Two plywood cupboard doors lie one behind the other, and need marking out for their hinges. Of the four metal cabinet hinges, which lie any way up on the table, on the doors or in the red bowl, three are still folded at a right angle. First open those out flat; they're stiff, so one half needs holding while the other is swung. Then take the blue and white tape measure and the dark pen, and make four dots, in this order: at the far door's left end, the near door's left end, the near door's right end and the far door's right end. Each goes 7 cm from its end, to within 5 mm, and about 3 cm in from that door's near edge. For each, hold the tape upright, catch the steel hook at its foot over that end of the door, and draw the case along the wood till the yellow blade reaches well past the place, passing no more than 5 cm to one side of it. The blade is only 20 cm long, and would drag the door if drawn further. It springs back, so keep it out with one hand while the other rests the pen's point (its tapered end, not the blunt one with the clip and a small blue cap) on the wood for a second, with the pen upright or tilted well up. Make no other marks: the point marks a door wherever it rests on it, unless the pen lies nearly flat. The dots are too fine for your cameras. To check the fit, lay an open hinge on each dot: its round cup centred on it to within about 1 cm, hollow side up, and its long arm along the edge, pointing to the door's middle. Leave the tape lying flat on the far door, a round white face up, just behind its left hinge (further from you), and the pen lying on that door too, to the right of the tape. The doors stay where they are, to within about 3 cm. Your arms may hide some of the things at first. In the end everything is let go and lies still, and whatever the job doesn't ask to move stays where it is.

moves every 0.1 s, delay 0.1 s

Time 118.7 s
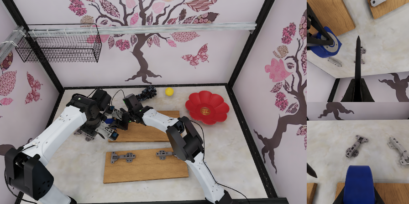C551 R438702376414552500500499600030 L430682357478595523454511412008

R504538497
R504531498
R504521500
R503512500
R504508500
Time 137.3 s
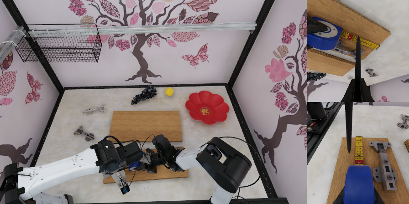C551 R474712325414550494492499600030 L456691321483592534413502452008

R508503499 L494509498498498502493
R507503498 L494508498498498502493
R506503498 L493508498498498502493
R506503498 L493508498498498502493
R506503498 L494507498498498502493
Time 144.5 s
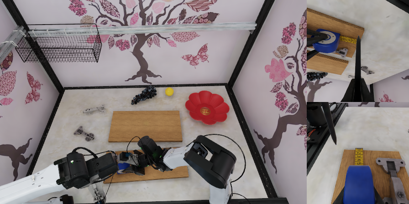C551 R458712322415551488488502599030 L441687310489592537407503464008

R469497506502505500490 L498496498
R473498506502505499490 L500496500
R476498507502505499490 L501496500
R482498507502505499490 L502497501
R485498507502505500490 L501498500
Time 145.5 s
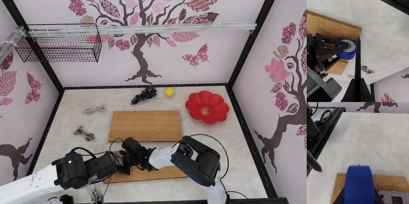C551 R444711321415551490489501599030 L440686309489593536406502466008

R492499505502503500490 L500504497501495493493
R493498505502503500490 L500506498501495494493
R493497505502503501490 L500507499500496496493
R494497505502503501490 L502507500500497499493
R494497505502503501490 L502507501
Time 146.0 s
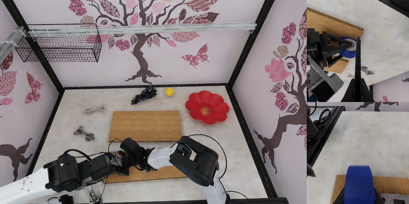C551 R443712321415552490489502599030 L439685308494593537407509464008

R494496504502503501490 L502507501
R495496503 L501507501
R497497502 L501505501
R499498502 L501503501
R499498502 L501501501
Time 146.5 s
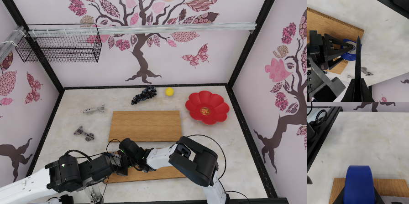C551 R441712322415552493492501600030 L439686308494593537408509463008

hold
hold
R500496500 L505503502501494494493
R500493500 L510505503501488489493
R500482500 L514505505502482484493
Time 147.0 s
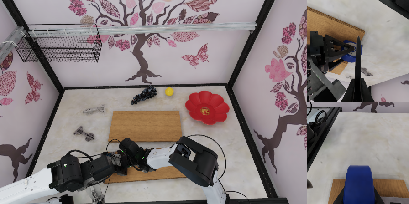C551 R441711322415552493492500600030 L440687309494593537409511460008

R500472500 L517504505503480481493
R505462502500501500490 L518503506504479479493
R509452505501503500490 L519503506504478479493
R519452513501508500490 L520503507503478478493
R527458522500512498490 L521502507503478478493
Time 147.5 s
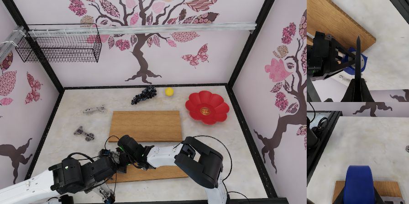C551 R441703323415552494493500600030 L444690310502592540425528441008

R525475518499511497490 L517500506503484483493
R531488523498514495490 L516499506503485484493
R536496524497516494490 L516499506503485484493
R540497524497517494490 L515499506503485485493
R543493527498518495490 L515498507504485484493
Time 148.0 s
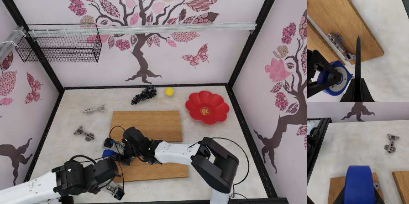C551 R448694331415553507508499600030 L449693311510590543444541428008

R543490529499519496490 L516498508505484483493
R541492527499518496490 L514498509505484484493
R542494527498519496490 L515497509505484484493
R544495527498520495490 L516496510505483483493
R541496524498519495490 L515496510505484484493
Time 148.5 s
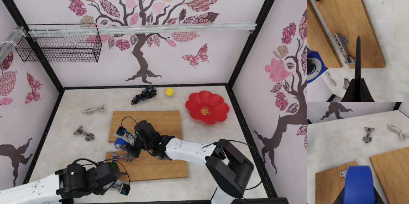C551 R459691342420555524528499596030 L453695312515587546462548421008

R543496523498521496490 L516498510505482482493
R544496523499524497490 L518498511506480481493
R544499521499527498490 L520499512506478479493
R542499520500528499490 L521498513506476478493
R540499518500529499490 L521497514507475477493
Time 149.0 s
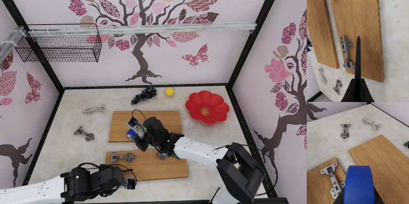C551 R473689353432557545555499584030 L458697313519582553489556418008

R539497519501530500490 L521497514507475476493
R539495519503531501490 L521496514507475476493
R540495519503532501490 L521495514507475476493
R540495518503532502490 L521494514507475475493
R539494517504532502490 L520495514507474475493
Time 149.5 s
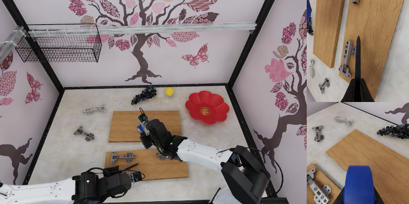C551 R483690360449558564577498564030 L463700315521577561520558421008

R539494515504532502490 L519495514508474475493
R539495514504531501490 L519495514508474475493
R540496514503532501490 L519495514508475475493
R540498514503532500490 L518494514508474475493
R539498514503532499490 L518493514508475475493
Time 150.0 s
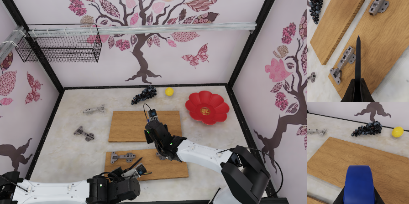C551 R494688367475554581596500529030 L470704318518568571556552435008

R538497515503532499490 L519491513508475475493
R540497515503532499490 L522488514509475474493
R541497514502532499490 L524486514509475473493
R540500513503532498490 L523487513509475473493
R538502511503532497490 L521489512509475474493
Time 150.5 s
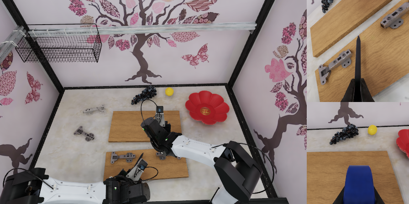C551 R502687374502551586600503496030 L475707320512562578581539457008

R524510507504530495490 L520490512509475475493
R512515502505528494490 L518491512509475476493
R499521498506524492490 L514492511508477479493
R489523492507519491490 L510493510508480482493
R489520490507515491490 L507494509508483486493
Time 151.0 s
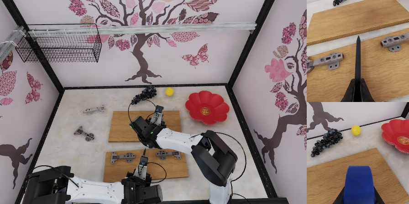C551 R501694378527549583594505467030 L483709323505556583597516483008

R494520491507513491490 L505499508507486489493
R501518492507512491490 L504503507507488491493
R505516494506510490490 L503505506507491493493
R509509494504508490490 L503500506506493496493
R512506494504505490490 L504500505506496497493
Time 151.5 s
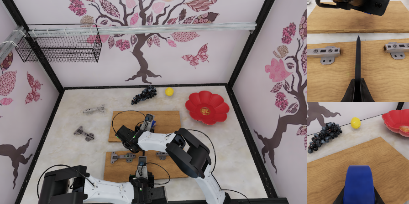C551 R492706377536545582590506457030 L485713324499554584600504499008

R514504495503504490490 L505501505506497497493
R514506496503503490490 L504503505506498499493
R513509496502503489490 L503504505506498500493
R513508495502502489490 L502503505506499500493
R513506495502502490490 L502502505506499500493
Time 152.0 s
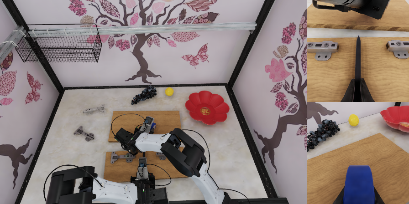C551 R492710377538544581589506455030 L485717324498554584600501502008

R512503496502502490490 L501502505506499500493
R513504495502502490490 L499503505506499501493
R514504495502502489490 L498502504506500502493
R514501495502502489490 L497501503505500502493
R514501495501501490490 L497501503504500503493
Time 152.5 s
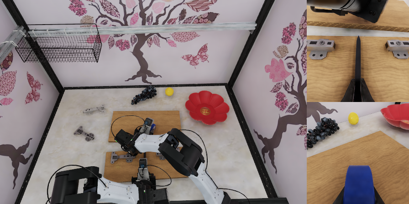C551 R492712377539543581589507454030 L487719324498552585600499502008

R514501494501501489490 L497500503503500503493
R515501494500501489490 L497500503503500504493
R516501494500501488490 L497500503503500504493
R514501494500501489490 L497500503503500503493
R511500496500501491490 L497500502503500503493
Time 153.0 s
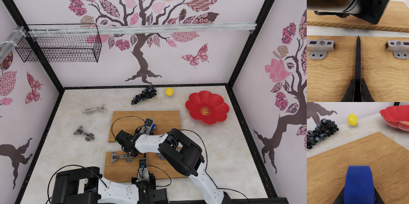C551 R493712377540541582588506454030 L486719325498551586600499503008

R507499497499500494490 L498499502502500503493
R504499498499500497490 L498499502
L498499501
hold
hold
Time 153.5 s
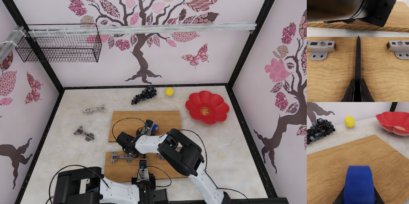C551 R495712376543538582588500453030 L486719325498550587600501502008

hold
hold
hold
hold
hold
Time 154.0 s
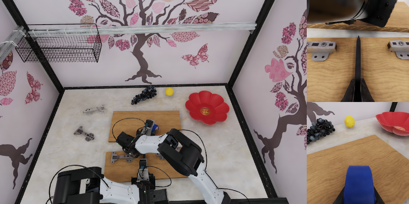C551 R496712376543538582588500453030 L486719325497550587600502502008

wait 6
R499499500500500501529 L501499500500500499531
R499499500500500501529 L501499500500500499531
R499499500500500501526 L501499500500500499522
hold
hold
hold
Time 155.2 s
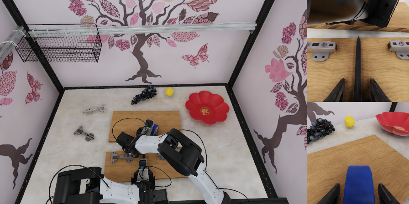C551 R496712376543538582588499453058 L486719325497550587600502502037

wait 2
R498499499 L501499499
R497497497 L501497496
R495495494 L501494493
R493488490 L501487489
R491481488 L501480486
R493471487 L500468485
R497464486501502502500 L497459485
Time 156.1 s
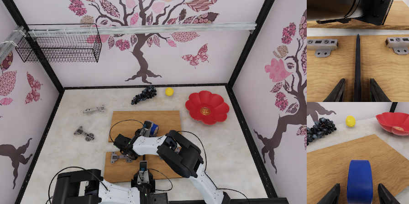C551 R493710372543539582589499454058 L486717322497550587600503501037

R511461489500504504500 L485455491501500499500
R523462491499507505500 L473454497
R535469496497508506500 L463461504501502502500
R542478499496509507500 L457469509501503503500
R543489502496509506500 L460479510501504505500
